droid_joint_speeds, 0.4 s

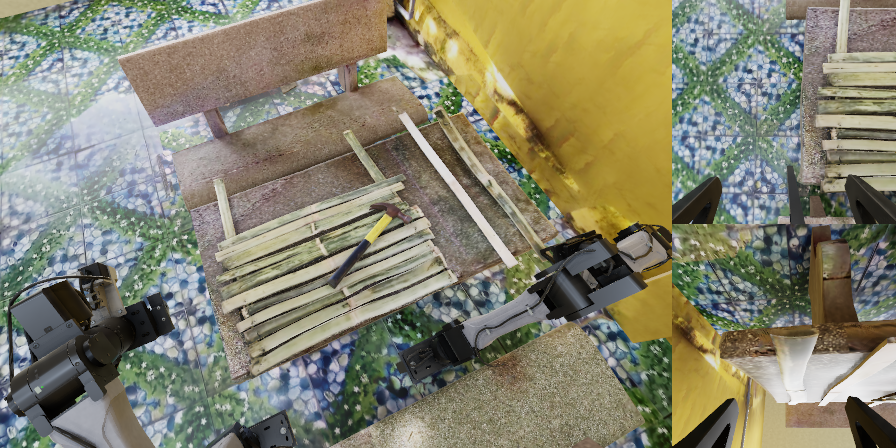R joints -89 118 93 -62 -30 95, 96 -662 77, 51 -4 -86, 7 100 -1, 81. L joints 13 76 98 -83 7 11, 276 306 304, 49 0 -87, 1 -100 1, 92. Camera 17 31 927, 41 -18 -89, -41 -91 0

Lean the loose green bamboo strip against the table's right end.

[0.01, 0.07, -0.29, 0.36, 0.00, 0.01, 0.16, 0.00, 0.00, 0.00, 0.00, 0.00, 0.00, 0.00]
